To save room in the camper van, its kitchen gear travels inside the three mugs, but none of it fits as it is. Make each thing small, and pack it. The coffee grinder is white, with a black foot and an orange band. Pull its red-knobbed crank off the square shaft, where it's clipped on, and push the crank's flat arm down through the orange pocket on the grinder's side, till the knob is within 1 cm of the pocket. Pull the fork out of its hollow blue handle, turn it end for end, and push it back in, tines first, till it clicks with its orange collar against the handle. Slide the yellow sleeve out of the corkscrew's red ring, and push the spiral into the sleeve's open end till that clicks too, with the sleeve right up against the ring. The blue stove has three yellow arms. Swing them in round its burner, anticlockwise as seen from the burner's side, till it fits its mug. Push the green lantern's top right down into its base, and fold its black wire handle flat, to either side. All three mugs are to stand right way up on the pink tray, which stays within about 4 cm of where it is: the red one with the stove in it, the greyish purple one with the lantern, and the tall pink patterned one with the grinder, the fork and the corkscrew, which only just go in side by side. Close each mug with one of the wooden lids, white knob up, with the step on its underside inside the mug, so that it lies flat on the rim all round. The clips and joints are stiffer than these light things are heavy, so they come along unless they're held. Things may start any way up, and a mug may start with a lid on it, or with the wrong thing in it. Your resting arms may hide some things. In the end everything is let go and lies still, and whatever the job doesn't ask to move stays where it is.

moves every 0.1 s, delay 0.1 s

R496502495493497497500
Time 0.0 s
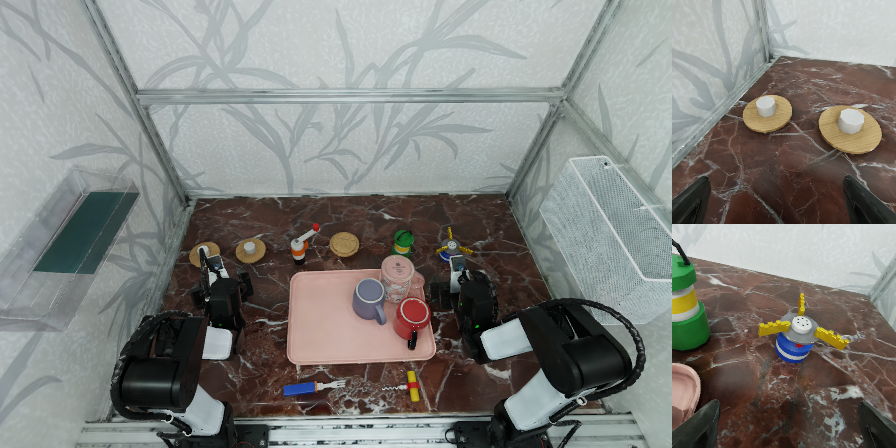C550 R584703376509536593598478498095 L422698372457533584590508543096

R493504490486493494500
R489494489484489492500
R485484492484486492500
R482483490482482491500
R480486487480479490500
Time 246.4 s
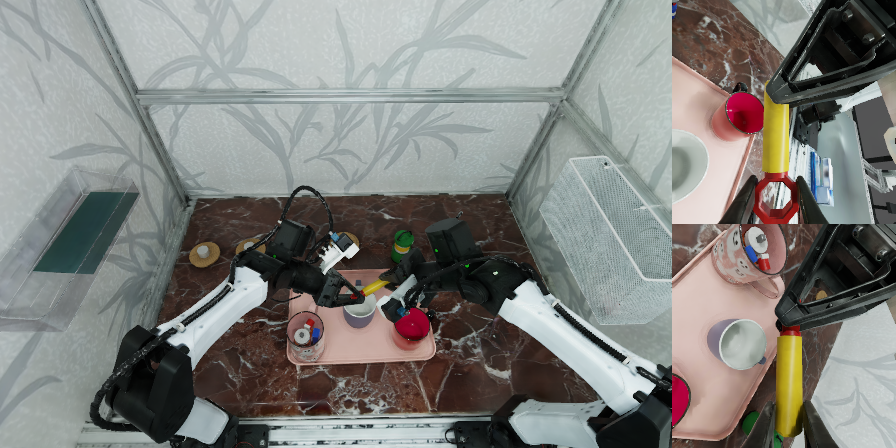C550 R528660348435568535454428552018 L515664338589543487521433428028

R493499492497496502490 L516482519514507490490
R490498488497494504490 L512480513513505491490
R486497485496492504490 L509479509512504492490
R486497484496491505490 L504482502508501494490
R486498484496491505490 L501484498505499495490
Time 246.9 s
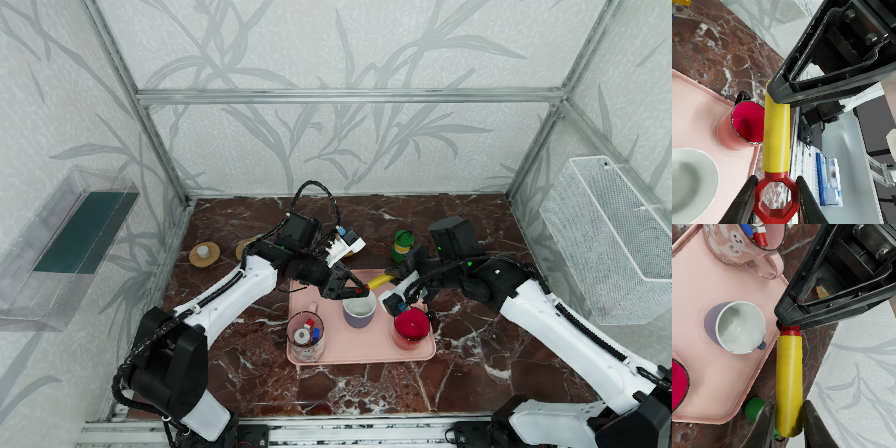C550 R531661350439568540455429553018 L517665342589542484517435426028

R486498484496491505490 L498486494503497497490
R486498484496492505490 L498487494504497497490
R489498487496493504490 L498489495503497497490
R492498491497495503490 L499491496503497497490
R494498493497496503490 L499492497502497498490
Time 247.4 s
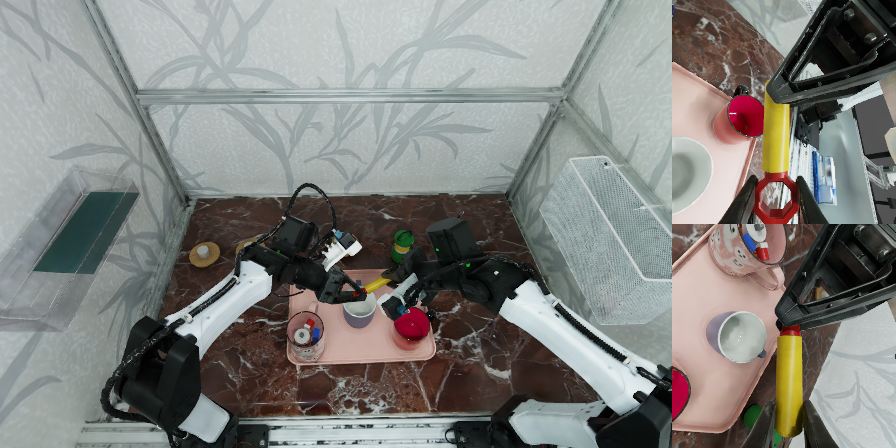C550 R529661348436568536454429553018 L515664339589543485520434428028

R495498495498497502490 L499494497502497498490
R497499497 L499495498502496499490
R498499499 L499497498502496500490
R500498501 L500497500503496500490
R502498503 L501497503504497499490
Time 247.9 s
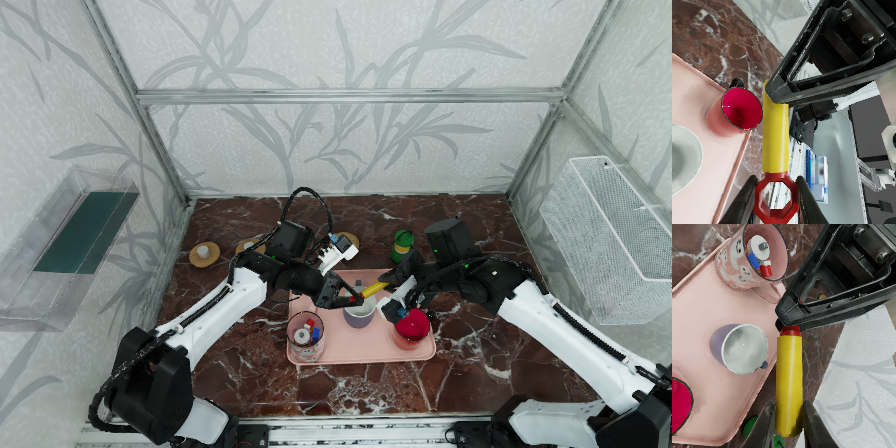C550 R527661346433567531453429553018 L514664336589543485522431431028

R502498503 L502498503504498499490
R503499504 L502498504505498499490
R503499504 L502498504505498499490
R503498504 L502498504505498499490
R502498504 L502498504504498499490
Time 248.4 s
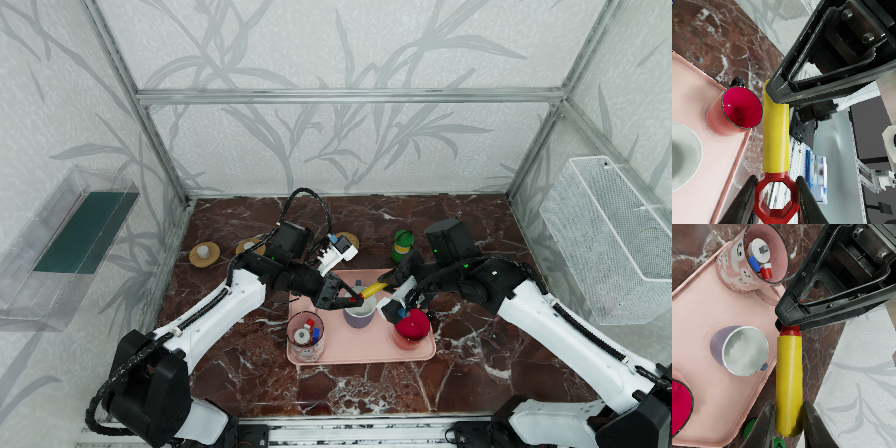C550 R526661345432567530453429553018 L514664336589543486523431431028

R502498504 L502497504504499499490
R502499504 L502498504503499499490
R502500503 L502498503
R502500502 L501499502
hold
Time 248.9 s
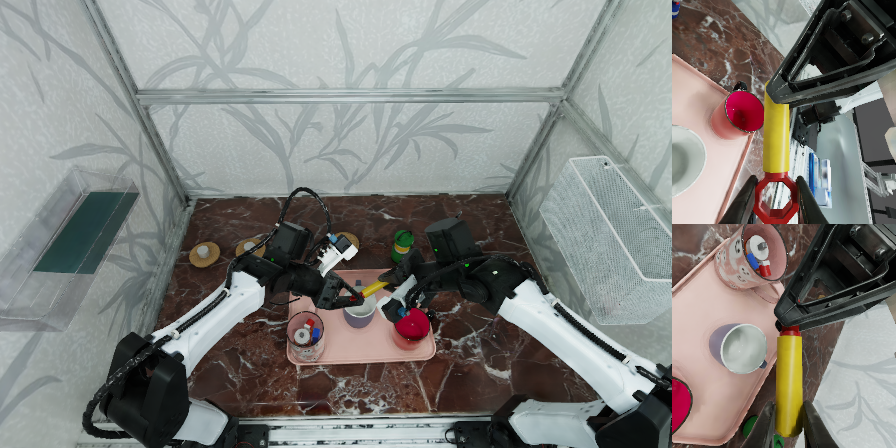C550 R527660346433567531454429553018 L514664336590543489523433430028

hold
hold
hold
R500500501500500500523
R500500501500500500523
R500500501501500500520
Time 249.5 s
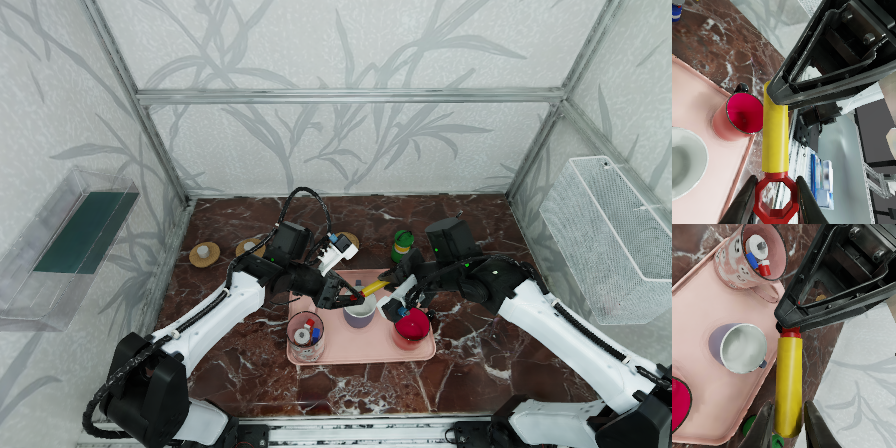C550 R526660345432567530453429552029 L514663337590543491523434428028

R506502507502504498500 L498501495496501501490
R508503509502505497500 L498503493495501501490
R508503509502505497500 L498503493495501501490
R519496499498505497500 L498502494496501501490
R529488488494505497500 L498501495497502501490
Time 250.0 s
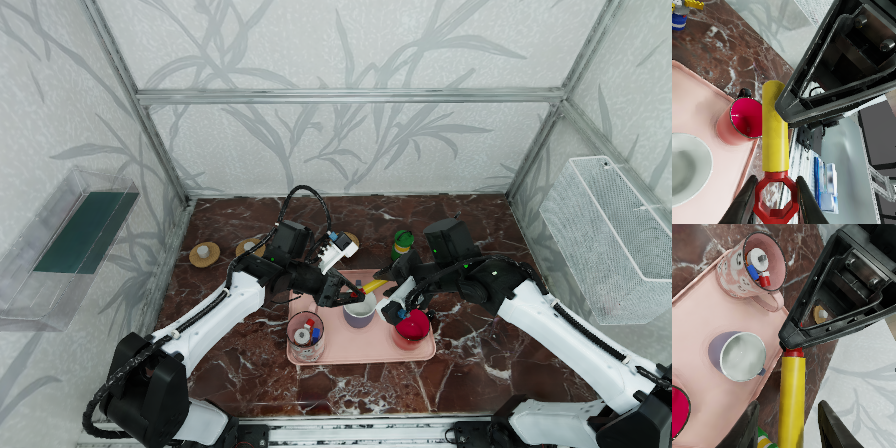C550 R525660345431566529453429552039 L515663338590543492524435428028

R530480488482517504500 L499500496
R524474489472528511500 L500499497
R513481493462537516500 L494498516522498502490
R505490497454542518500 L488498534544494506490
R500497501450545520500 L482495544561489509490
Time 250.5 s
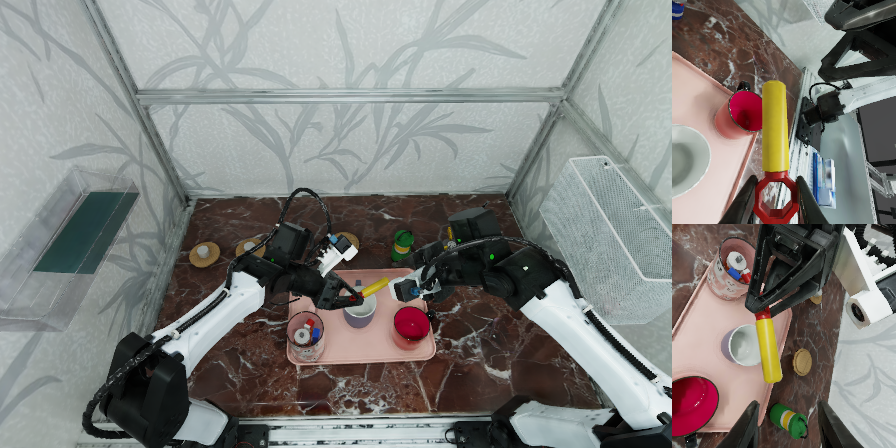C550 R534651345433566534473436572039 L514664337589544490524434429028

R497500506448547520500 L478493548569484511490
R494501508448549520500 L475489548572479513490
R493499509448550520500 L474484549574474513490
R492499511449551520500 L476484543569473513490
R491501511450551520500 L476484539564471511490
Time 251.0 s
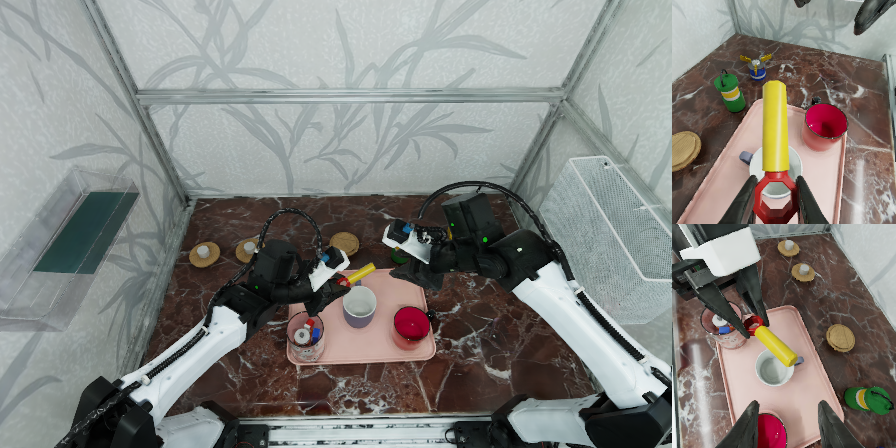C550 R532647348435568532538493592039 L506665347580544541541509409028

R489503511450551520500 L477487535553473509490
R488503512450551519500 L477489532545474507490
R487503513451551519500 L477486531536476504490
R487503514452551519500 L479486530530478502490
R487506513454550518500 L483485524522483500490
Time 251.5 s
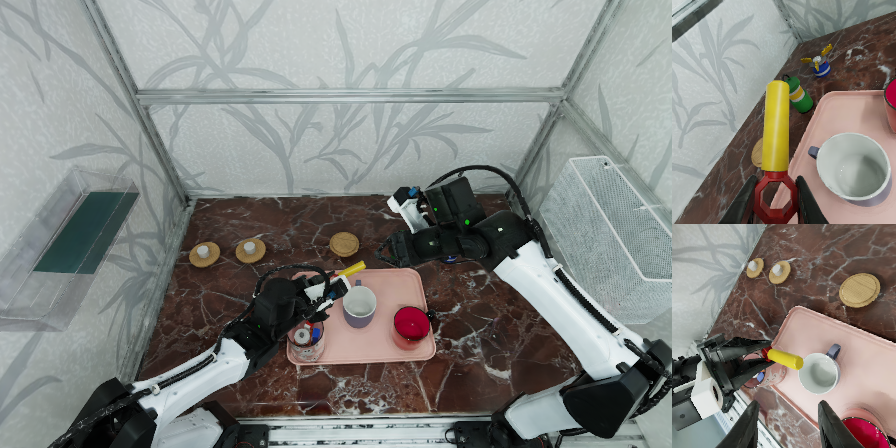C550 R526646353436570531576550542039 L501670354563525574552558437028

R486507514456549517500 L487484516515488498490
R485509513460545515500 L491482510511492497490
R485511513464541514500 L493485507508493497490
R485518511473531509500 L493491506505494497490
R483522511481523506500 L493493505504494498490
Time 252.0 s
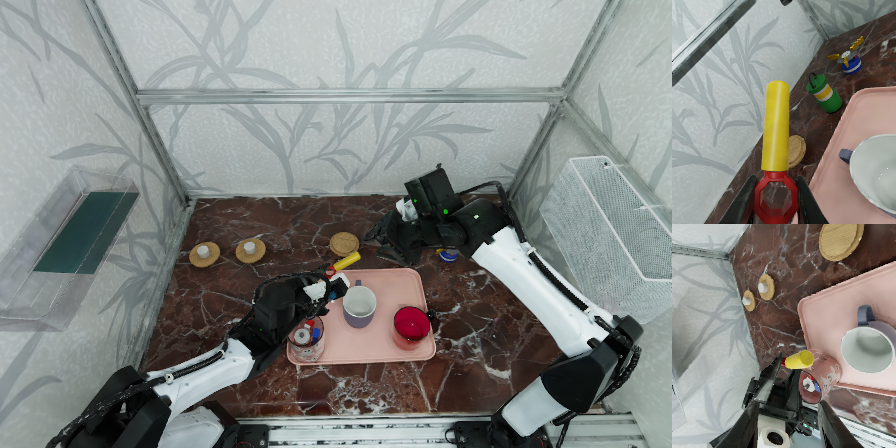C550 R519648357437572529566569471039 L498668358556516581555566449028

R487516509490514503500 L494496504503496498490
R492511507495508501500 L496498503502497499490
R498509506498505500500 L498500501
R500509504499503499500
R500509504
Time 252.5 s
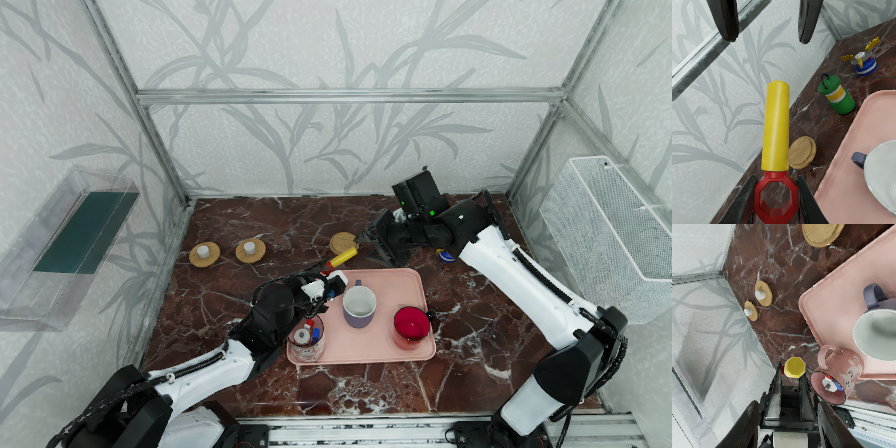C550 R515650359438573529557568453039 L497666359553511584559567454028

R501510503
R501508502
R500507502
R500505501
R499503501
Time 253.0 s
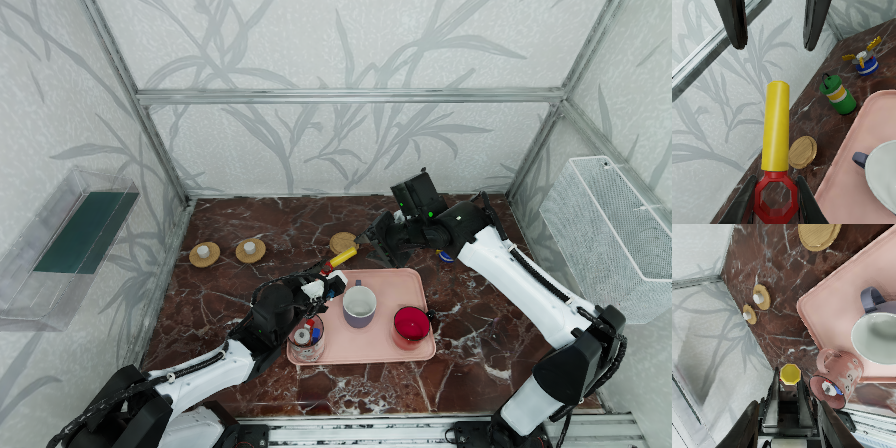C550 R515652360439573530557567452039 L497666359552511584559567454028

R500501500
R499499499
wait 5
R496504503500499501500
R492508506500498502500
R490511508500498502500
R492510506
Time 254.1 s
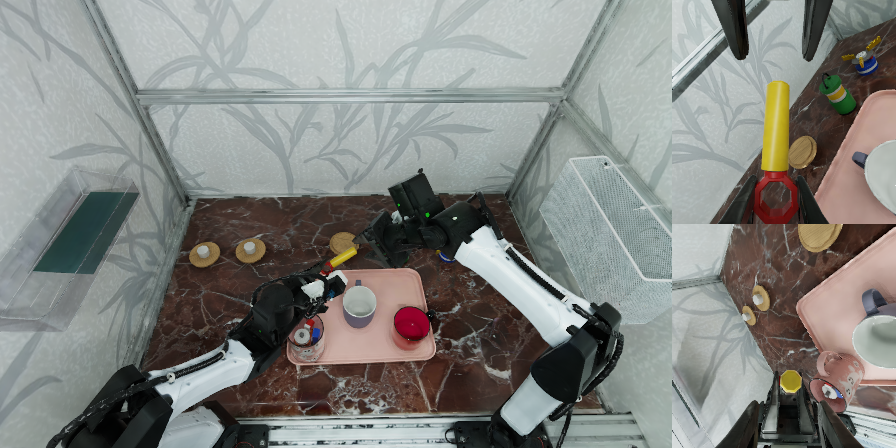C550 R514654361439574530557567452039 L497666359552511584559567454028

R493509504
R493506502
R493507501
R492509501
R492510501
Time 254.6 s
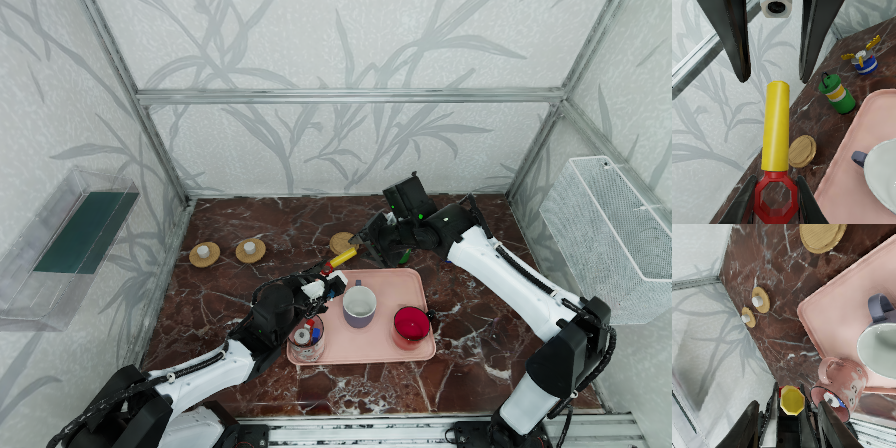C550 R512657363439573530557567453039 L497666359552512584559567454028

R493509502
R495506501
R497504501
R498502500
R498502499
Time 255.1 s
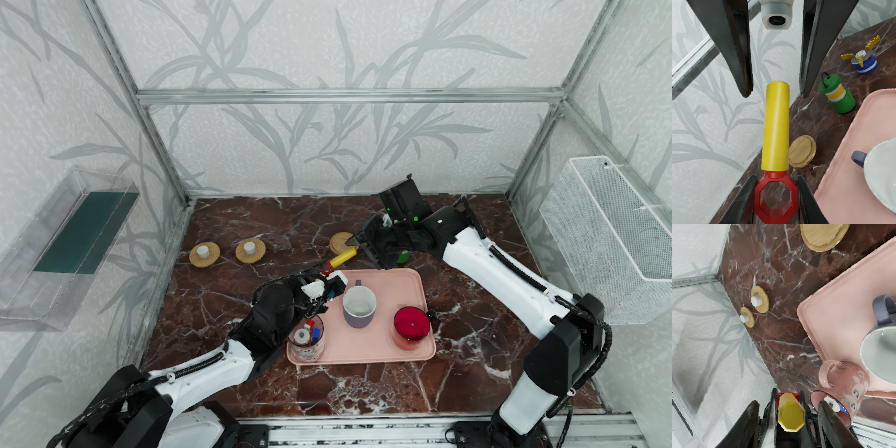C550 R510659364439573530558567453039 L497666359552512584559567454028

R498503499
R499503499
R499503499
R499501499
hold
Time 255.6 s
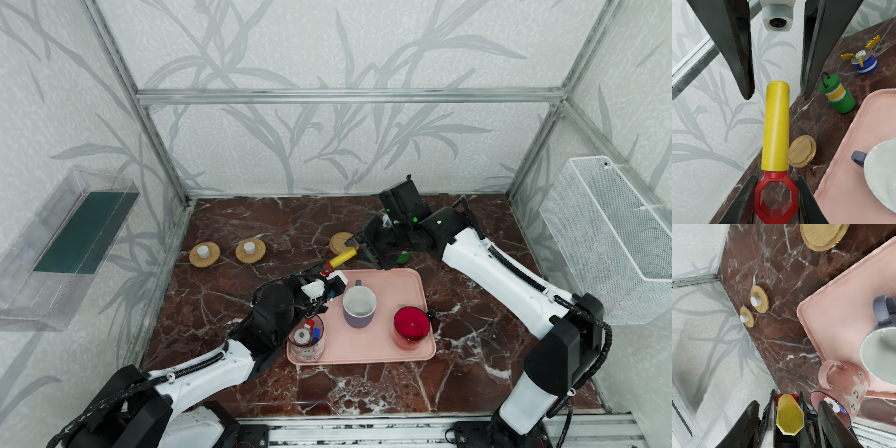C550 R510660364438573529557567453039 L497666359552512584559567454028

hold
R499500500499499501460
R500500500499499500460
R500500500500499500482
R501499500500500500483
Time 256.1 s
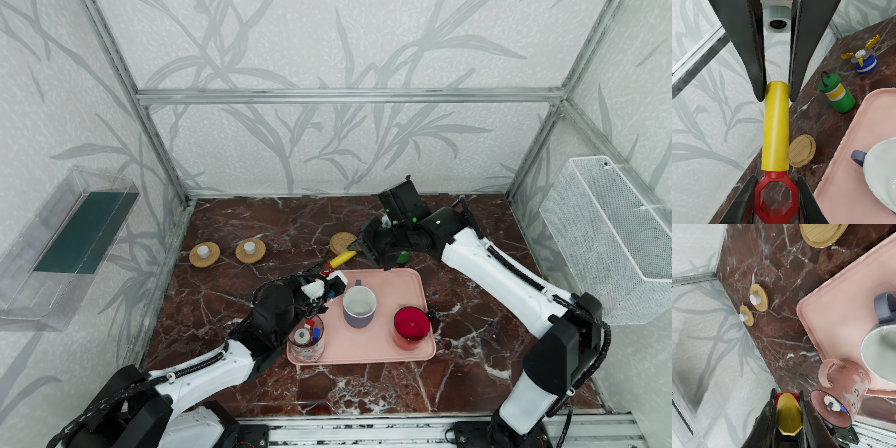C550 R510660363438573528557567453017 L497667359552512584559567454028

R501498500500500500483 L501498501
R501498500500500500483 L501498501
R501498500 L501498501
R501497500 L501497500
R500497500 L501497500
R500497500 L501497500
R500498500 L501497500
R500498500 L500498501
L500498501
L500498501
L500498501
hold
L500499500500500500514
L500498500500500500513
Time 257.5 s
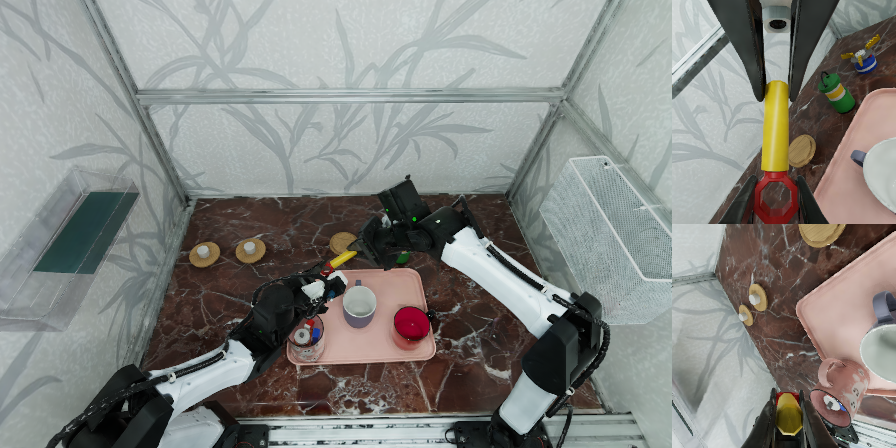C550 R510660363438573528557567452017 L497667359552512584559567454028

L500498501500500500512
L500499501
hold
hold
L491506488497499502500
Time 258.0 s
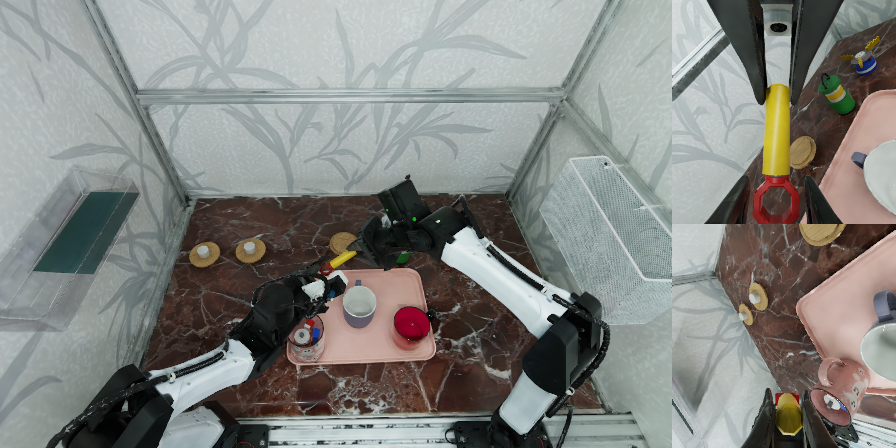C550 R510660363438573528557567452017 L497666359553512584559567454040

L481512476494498504500
L471515467490495505500
L465523463485491506500
R512491494507494492490 L463528469479487505500
R524483488514488484490 L460533474474484505500
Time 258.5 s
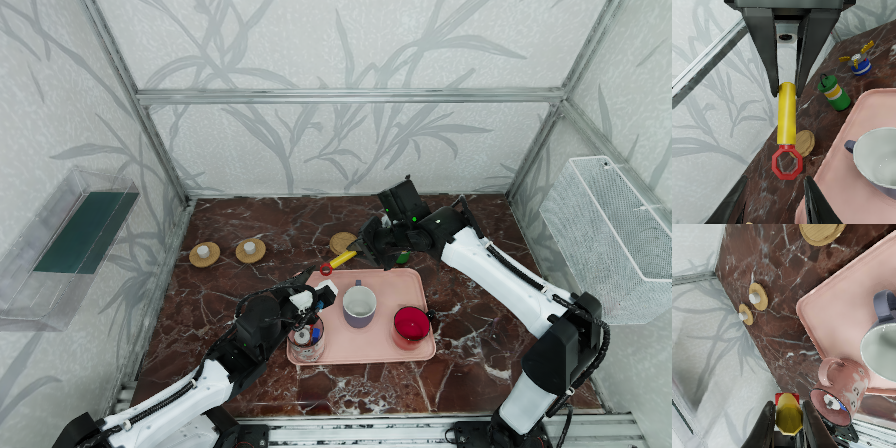C550 R510660363438573528557567452017 L492662351552512584559566454040

R511476479524479476490 L455534480470481504500
R494474470532473472490 L453526483469479502500
R469479461537466470490 L448519485466476499500
R458489459538464468490 L443519486463473496500
R453502464538465468490 L434517489460469493500
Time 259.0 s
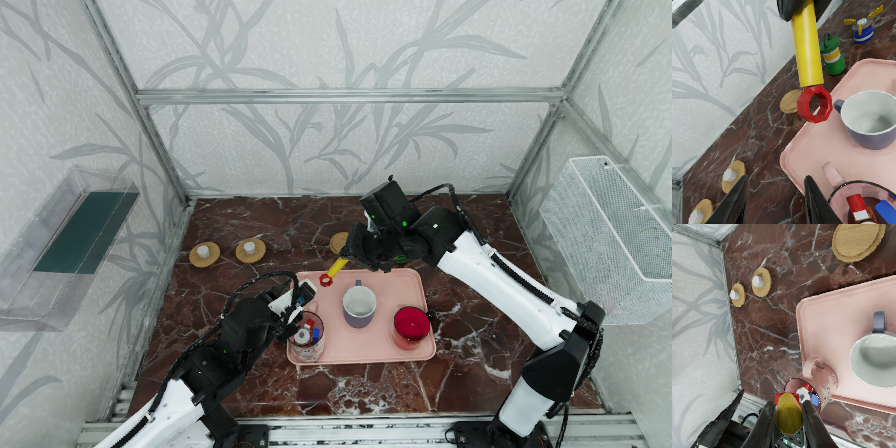C550 R504651352446577534582558497017 L477663343536538586570550449040

R448514471538467468490 L431517490458467489500
R450530476535470469490 L431514493460466486500
R452536479534472472490 L434514494463467483500
R469538489528478478490 L439513493469471483500
R483540497522484484490 L444510492474474483500
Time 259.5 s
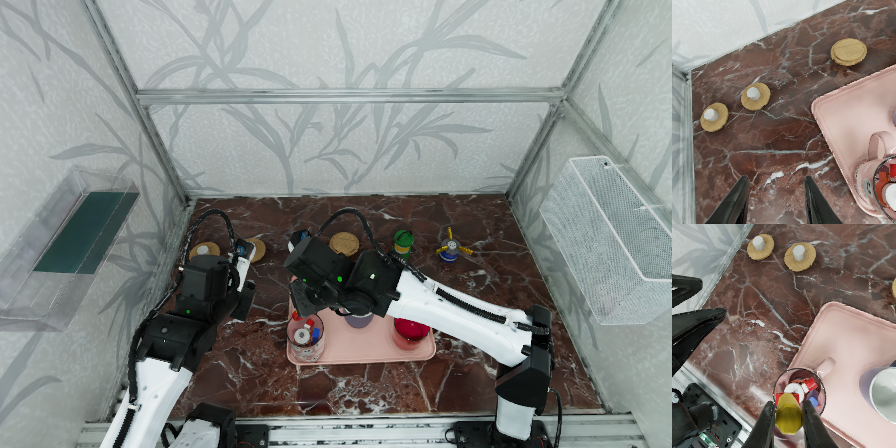C550 R482659335455579542582518554017 L447660346504567574595520476040

R495530505515492490490 L452507490480479485500
R499516509510497495490 L459505490484483486500
R497500510508500500490 L478507489488490490500
R498499508506501501490 L494508489491497493500
R500501506504502500490 L506508490494501496500
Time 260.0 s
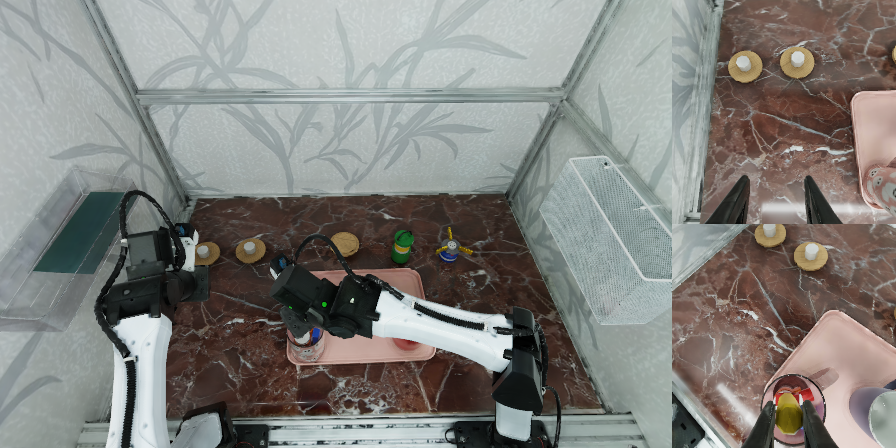C550 R479667334458578547576502565017 L427659347496580560600503504040

R502503505503502499490 L505506491496501497500
R503503504502502499490 L504505493497501498500
R502503503 L502504494497501499500
R501502501 L502504495
L501503496
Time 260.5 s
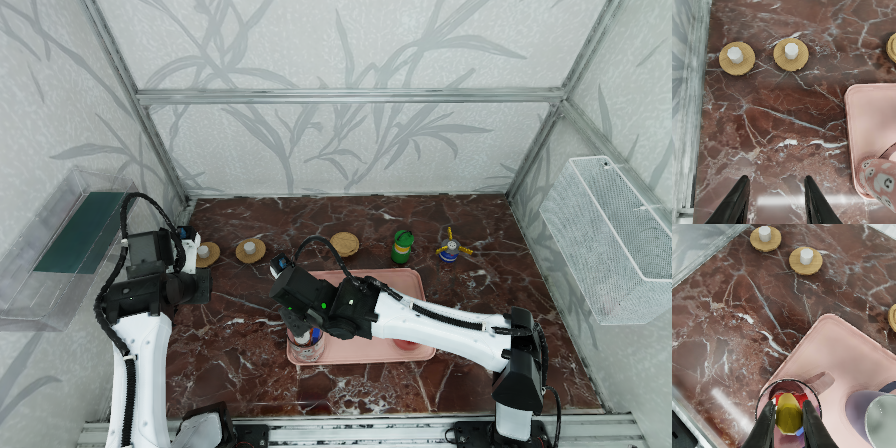C550 R480668336459576550577499564017 L428661345499582558600500502040

L501501498
hold
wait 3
R499501500500498500490
R498502501500496500490
R497503502501494500490
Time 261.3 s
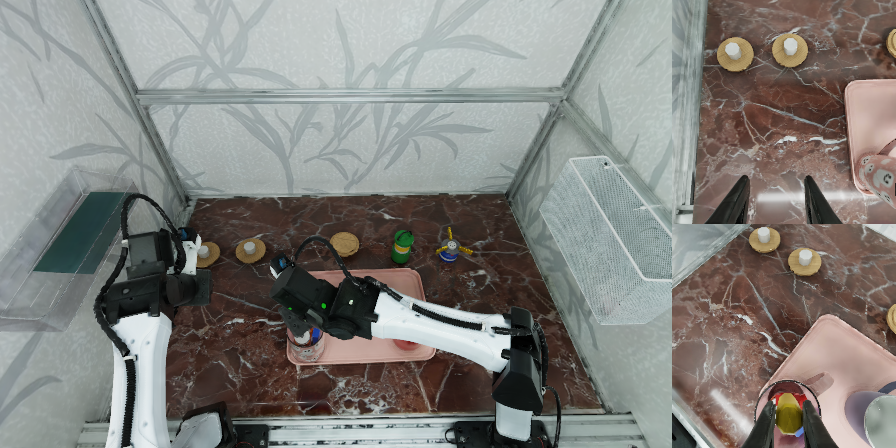C550 R479668336459576550577499564017 L429661344499582557600500502040

R495502501501493501490
R496500501501494501490
R496496499500495502490
R496499498500496502490
R497504498500497502490
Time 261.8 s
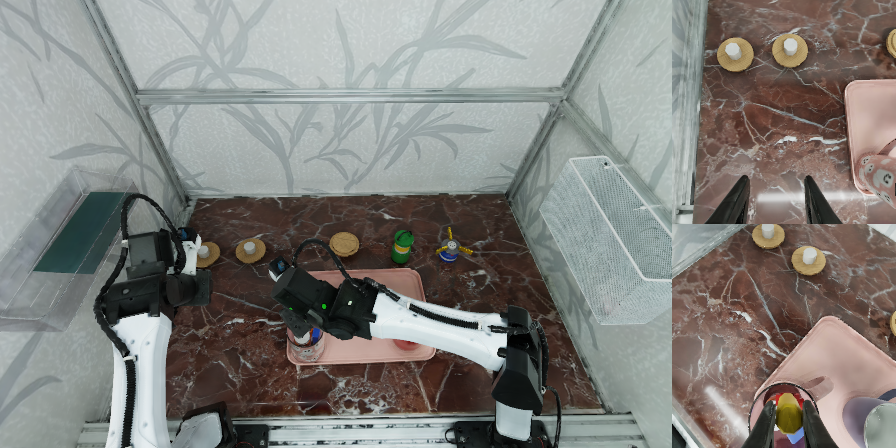C550 R479670337458576549573497568017 L429661344499582557600500502040

R498509498499498502490
R497509498499498503490
R496507498500498504490
R496505499500498504490
R496500499500498504490
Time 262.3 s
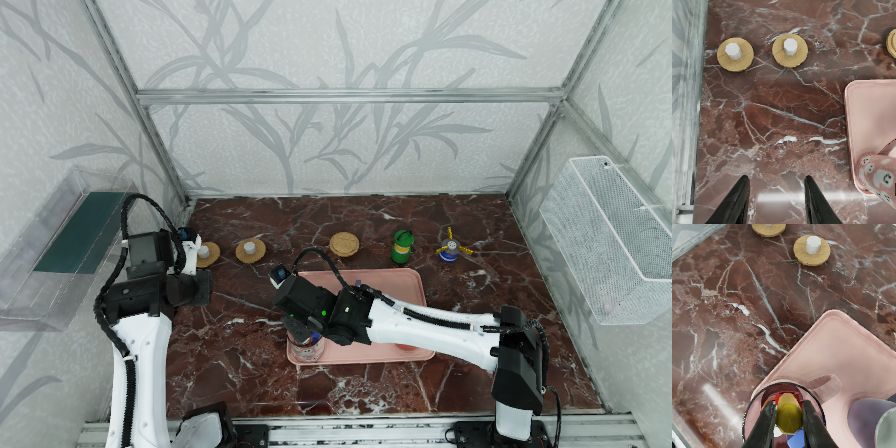C550 R479678337459577549573496568017 L429661344499582557600500502040

R496497499500498504490
R496497499500498504490
R497498499500498503490
R496498499500498503490
R495499501500498503490
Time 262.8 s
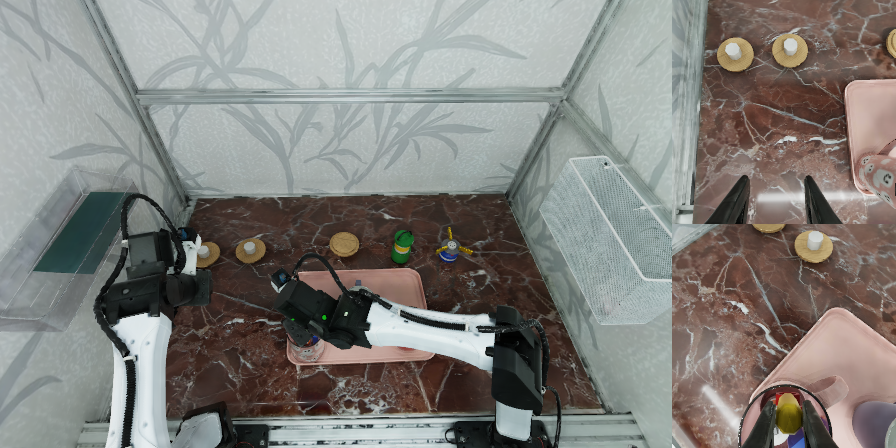C550 R479681337458577549573496568017 L429661344499582557600500502040

R495499501499498503490
R496499500499498503490
R496499499
R497499498
R497497498
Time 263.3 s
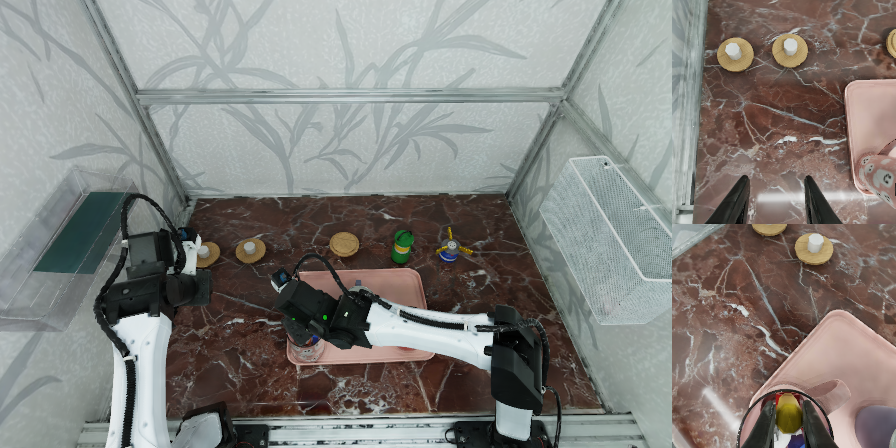C550 R479681337457576549573497568017 L429661344499582557600500502040

R497497498
R497497498
R498497499
R498498499
R499497500
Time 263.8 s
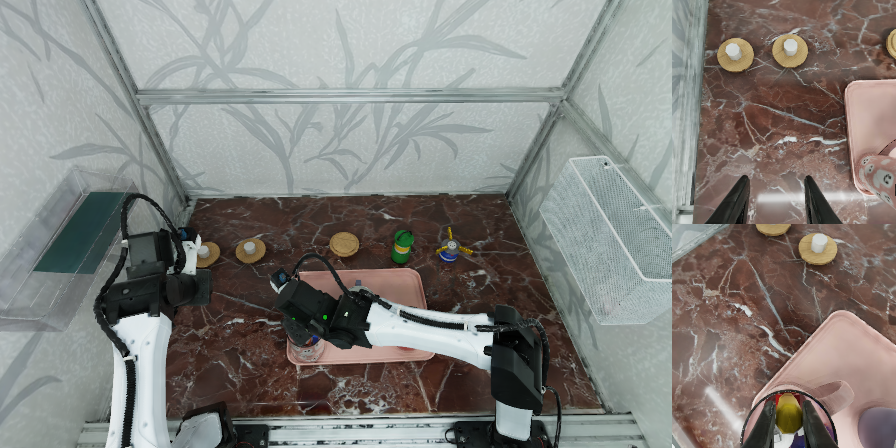C550 R478681337456576548572498569017 L429661344499582557600500502040

R499497500
R500498500
R500498500
R500498500
R500498500
R500498500
R500498500
R500498500
R500504501
R500509501
R500515501
R501518500
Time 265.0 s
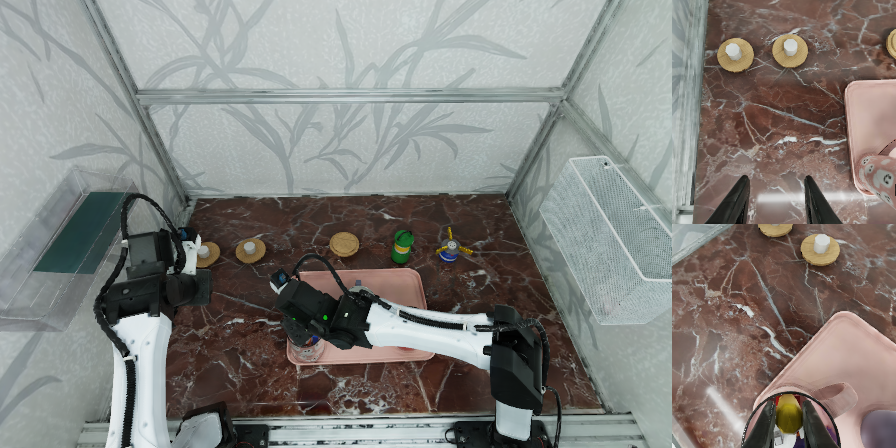C550 R477682337455575548572499570017 L429661344499582557600500502040

R500514501
R499512501
R499511501
R500512501
R501514500
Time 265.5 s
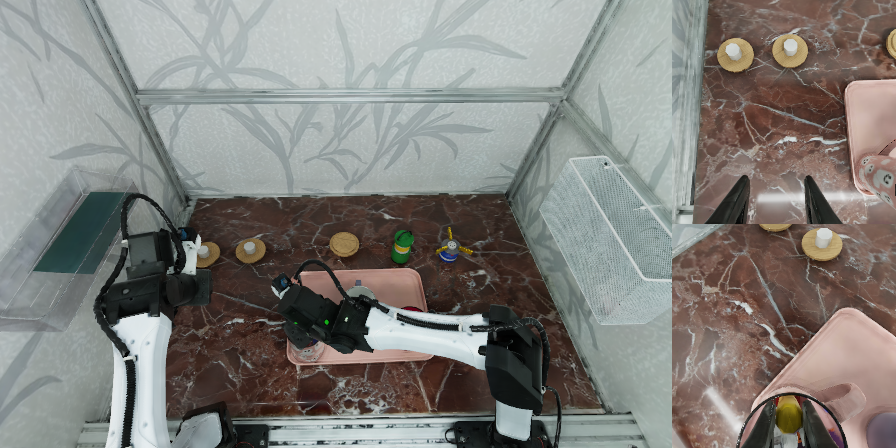C550 R478686337454575548571499570017 L429661344499582557600500502040

R501514500
R501515500
R501514500
R500511500
R500509501
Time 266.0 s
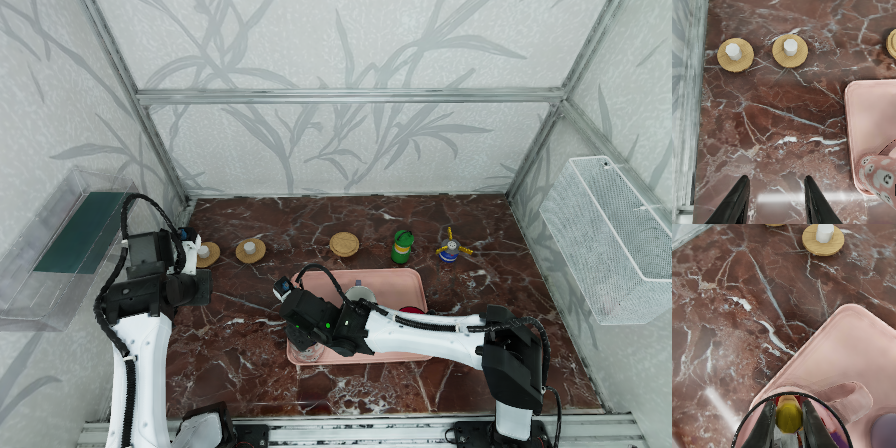C550 R478688337454575548571499570017 L429661344499582557600500502040

R500509501
R501510500
R501510500
R501510500
R501509500
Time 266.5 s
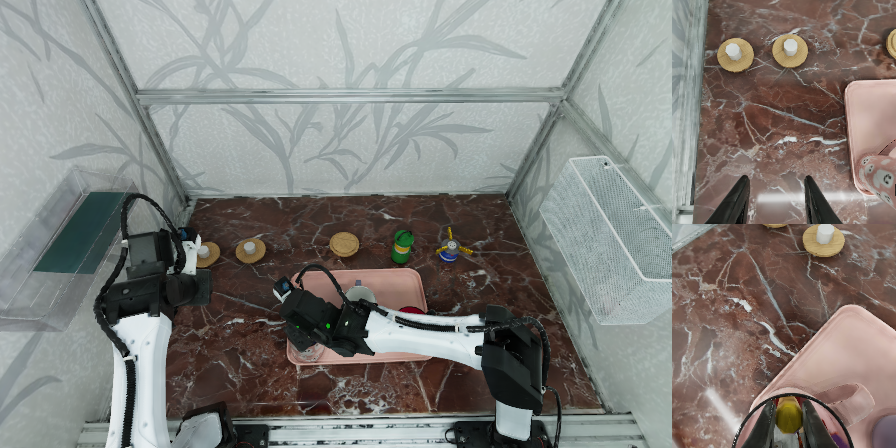C550 R478689337453574548571500570017 L429661344499582557600500502040

R501508500
R501507500
R501505500
R501502501
R501500501
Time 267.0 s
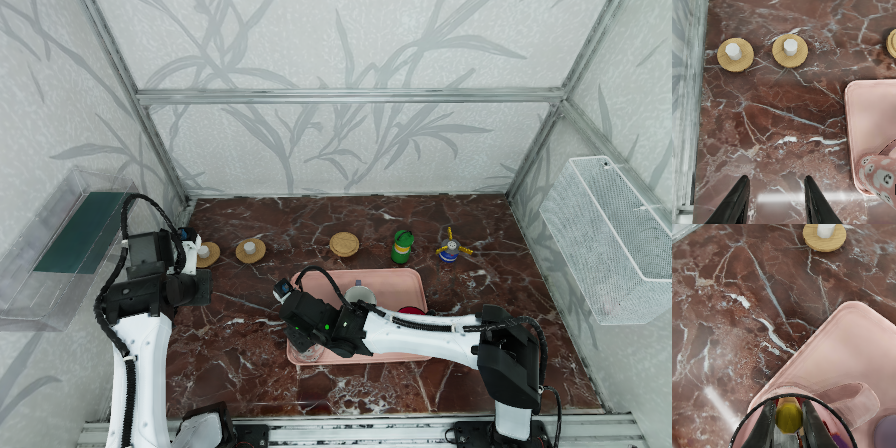C550 R478691337454575548571499570017 L429661344499582557600500502040

R500500500
hold
R501500500500501499514
R500500500500501499507
R501500501500501499506
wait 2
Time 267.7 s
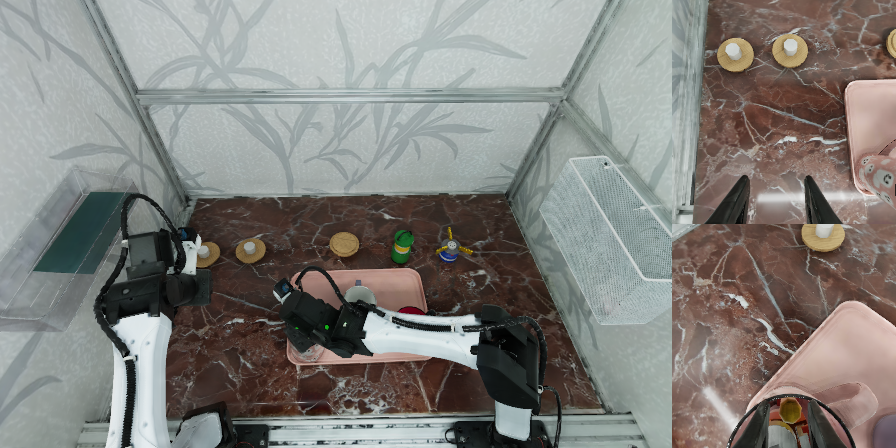C550 R478691337455575548572498570025 L429661344499582557600500502040

hold
hold
R510489492499501499500
R521479484499502498500
R534464487501502504500
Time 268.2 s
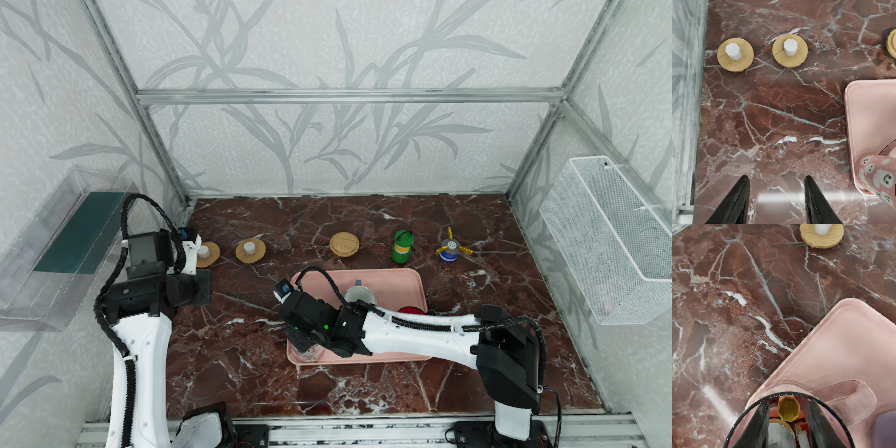C550 R479691337457577548572498569025 L429661344499582557600500502040

R543448490503502511500
R559456507505503514500
R567472524505504514500
R572493540506504512500
R568503543507502510500
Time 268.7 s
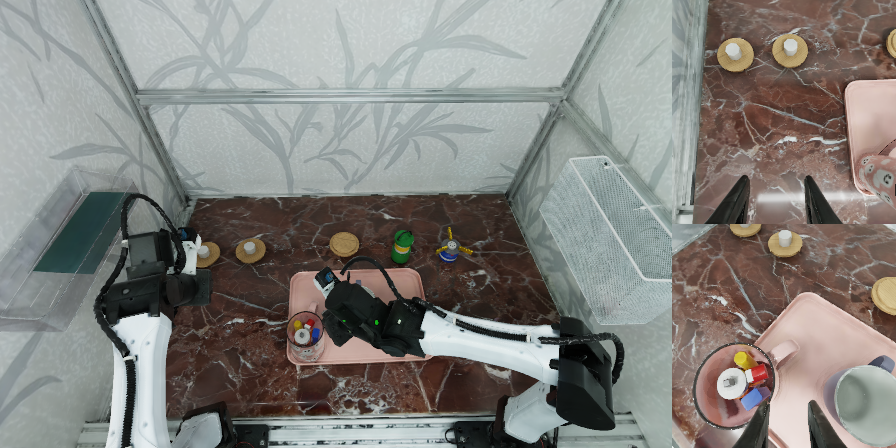C550 R502680339455571554578502562025 L429661344499582557600500502040

R559503543510499511500
R554500545512498512500
R551498550515497512500
R550498553518497511500
R548502555519498508500
